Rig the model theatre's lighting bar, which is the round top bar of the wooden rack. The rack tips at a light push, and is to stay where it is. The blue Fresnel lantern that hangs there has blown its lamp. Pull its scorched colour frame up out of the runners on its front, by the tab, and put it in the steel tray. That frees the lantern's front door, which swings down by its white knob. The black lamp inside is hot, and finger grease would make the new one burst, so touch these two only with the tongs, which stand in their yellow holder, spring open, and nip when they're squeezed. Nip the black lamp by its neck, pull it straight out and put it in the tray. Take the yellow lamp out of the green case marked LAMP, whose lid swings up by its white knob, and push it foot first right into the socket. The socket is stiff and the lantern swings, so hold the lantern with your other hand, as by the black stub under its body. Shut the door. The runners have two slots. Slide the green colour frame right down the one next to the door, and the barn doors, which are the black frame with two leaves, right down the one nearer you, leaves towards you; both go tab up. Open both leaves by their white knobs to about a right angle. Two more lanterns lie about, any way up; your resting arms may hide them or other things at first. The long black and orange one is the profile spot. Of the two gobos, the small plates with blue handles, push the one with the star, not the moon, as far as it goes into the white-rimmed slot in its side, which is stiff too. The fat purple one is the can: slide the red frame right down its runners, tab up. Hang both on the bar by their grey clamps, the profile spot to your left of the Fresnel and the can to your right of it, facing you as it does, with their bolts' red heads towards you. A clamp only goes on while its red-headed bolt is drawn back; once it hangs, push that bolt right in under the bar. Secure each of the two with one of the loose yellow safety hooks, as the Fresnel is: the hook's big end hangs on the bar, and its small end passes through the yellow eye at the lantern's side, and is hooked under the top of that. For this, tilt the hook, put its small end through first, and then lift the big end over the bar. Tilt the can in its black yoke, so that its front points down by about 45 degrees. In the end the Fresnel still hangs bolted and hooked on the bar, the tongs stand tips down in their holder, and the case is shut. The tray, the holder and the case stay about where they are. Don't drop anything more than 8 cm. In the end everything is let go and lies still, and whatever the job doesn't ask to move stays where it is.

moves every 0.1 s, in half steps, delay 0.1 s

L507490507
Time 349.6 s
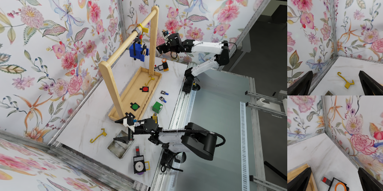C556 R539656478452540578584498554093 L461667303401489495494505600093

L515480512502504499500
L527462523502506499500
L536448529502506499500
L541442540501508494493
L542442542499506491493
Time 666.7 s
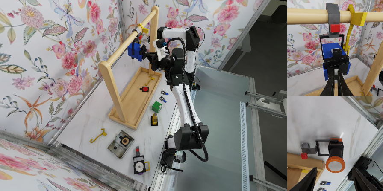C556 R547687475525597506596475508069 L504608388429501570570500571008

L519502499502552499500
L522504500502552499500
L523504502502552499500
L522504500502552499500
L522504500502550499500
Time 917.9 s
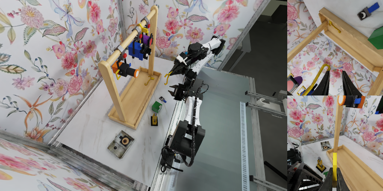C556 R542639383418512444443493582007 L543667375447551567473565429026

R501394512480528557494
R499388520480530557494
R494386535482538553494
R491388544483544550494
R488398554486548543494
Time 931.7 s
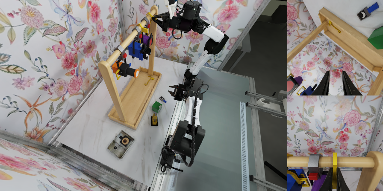C556 R515583432408497538538502592007 L543667375447552567473565429026

R493512500
R493510500
R493510500
R493510500
R493510500
R493508500
R493508500
R492508498
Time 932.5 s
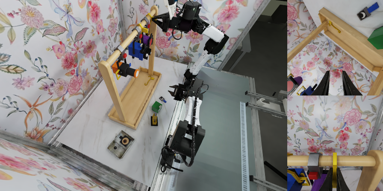C556 R515583432408497538538502592007 L543667375447552567473565429026

R494508499
R494506499
R496506501
R496506501
R494506499
R494506499
R496506501
R496506501
R494506499
R494506499
R496506501
R496506501
R496506501
R494506499
R494506499501500497522
R494506499501500497522
R496506501501500497517
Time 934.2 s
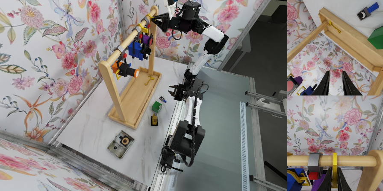C556 R515584432408497538538502592019 L543667375447552567473565429026

R498504501
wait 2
R516502494
R533502488
R548502482
R561502483
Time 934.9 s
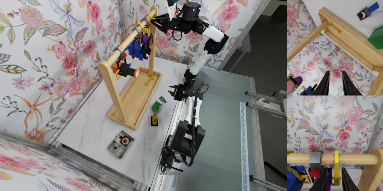C556 R517584429407498537537502593028 L543667375447552567473565429026

R558506490499506498500
R550512493499508496500
R533526492499506488510
R522538493498506482510
R514550488493504476516
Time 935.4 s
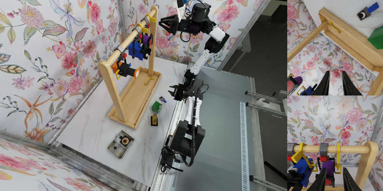C556 R525586425406501535535502594037 L543667375447552567473565429026

R512554485490502471511
R508560483488502467516
R505572482488502465510
R498580482489504462520
R494580484489506462515
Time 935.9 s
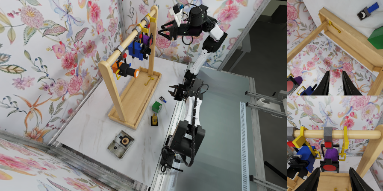C556 R525595420408521534535503594064 L543667375447552567473565429026

R498558489491504472508
R496552491492504474508
R497544492493504478508
R497532495493504483505
R493532497494502484509
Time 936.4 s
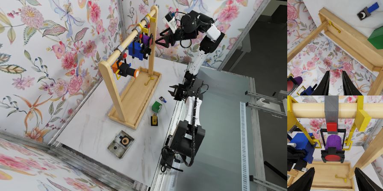C556 R523604418413536535538502593079 L543667375447552567473565429026

R493526500497502488508
R492518503496502491500
R491514501498502494500
R489510502
R489510505
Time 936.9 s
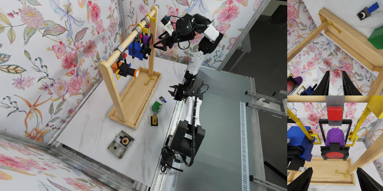C556 R521608417416542534539502592087 L543667375447552567473565429026

R486510507
R486508504
R491502501
R494496499
R494498499
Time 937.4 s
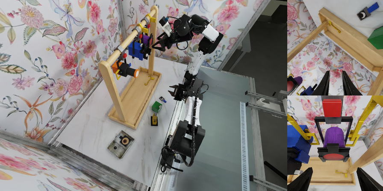C556 R520610418417544535540503592087 L543667375447552567473565429026

R496498501
R496498501
R496498501
hold
hold
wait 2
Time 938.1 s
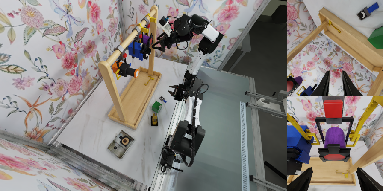C556 R519610418417544534539503592087 L543667375447552567473565429026

hold
hold
hold
hold
hold
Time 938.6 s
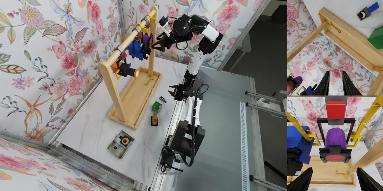C556 R519610418417543534539502592087 L543667375447552567473565429026

R493504507501502502500
R485508510502502506500
R479508512502502511500
R479500509502500513500
R484486506498498516500
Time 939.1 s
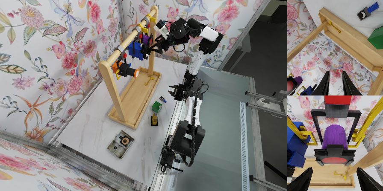C556 R516614419418543537540499591087 L543667375447552567473565429026

R486482504497498514500
R488484503496498512500
R491488501497496509500
R491492501497496507500
R493492500497496507500
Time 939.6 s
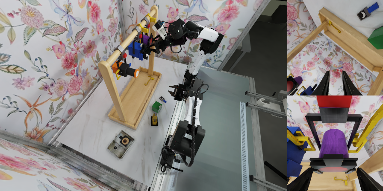C556 R513614421416538538541500591087 L543667375447552567473565429026

R491492501496496505500
R491494501496496505500
R494492499496496505500
R497494495
R501492494
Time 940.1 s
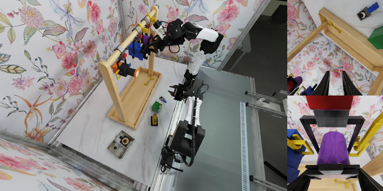C556 R511614422415537538541501591087 L543667375447552567473565429026

R504492495
R504494495
R504494495
R504494495
R504494495
R504494495
R505494497
R503494498
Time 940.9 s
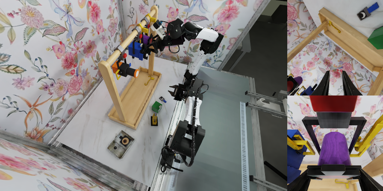C556 R511614422415537537540502592087 L543667375447552567473565429026

R502496499
hold
hold
R499500498500500500469
R500500500500500500469
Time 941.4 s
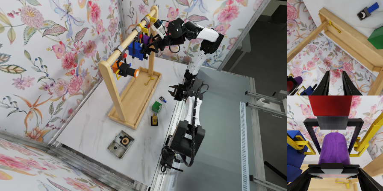C556 R511614422414536536540502592073 L543667375447552567473565429026

R500498500500500500483
R500498500500500500492
R500498500500500500492
R500498500500500500492
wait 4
R500500500503500505490
R500502500505500511490
R499504503509502518490
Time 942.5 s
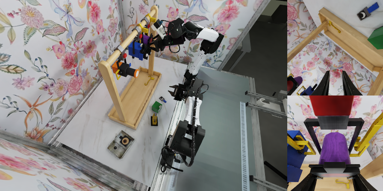C556 R511614422414536536540503592065 L543667375447552567473565429026

R499506506512502521490
R499506506514504524490
R497506507514506524490
R497506507514506524490
R497506507514506524490
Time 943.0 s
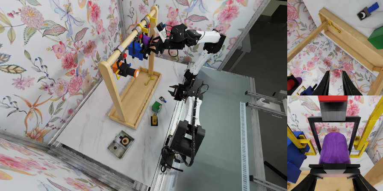C556 R510615422409519537538503592065 L543667375447552567473565429026

R497506507514506524490
R497506507514506524490
R497506507513506523490
R499504506513506523490
R500504507513504523490
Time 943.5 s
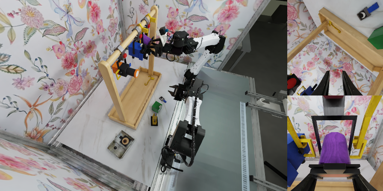C556 R509616422408503538538503592065 L543667375447552567473565429026

R500504507516504523490
R500504507516504523490
R498504504516502523490
R496504505513502523490
R495504503513500523490
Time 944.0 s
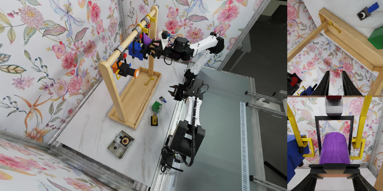C556 R509618423409484538539501592065 L543667375447552567473565429026

R495502503512500521490
R497502502511500519490
R497502502508500516490
R497502499507500514490
R499502498505500511490
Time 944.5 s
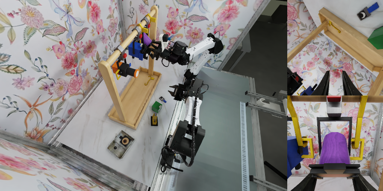C556 R508618424412473538539500592065 L543667375447552567473565429026

R499502498503498508490
hold
hold
hold
hold
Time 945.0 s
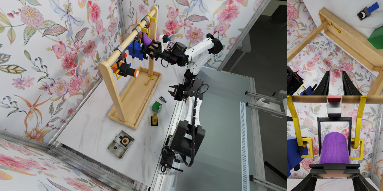C556 R508618424412470538539500592065 L543667375447552567473565429026

hold
hold
hold
hold
hold
